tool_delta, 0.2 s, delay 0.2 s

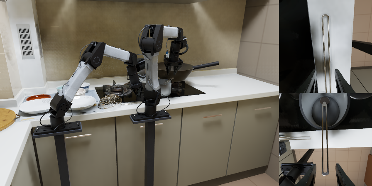R 196 283 1235, -6 98 18, 96 1 27, 41. L -7 416 1204, 23 97 5, 27 -1 -96, 38. Camera 467, 0 32 95, 100 0 0

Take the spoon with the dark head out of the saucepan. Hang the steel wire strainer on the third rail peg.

R495498528501499500499 L499503528500501498499
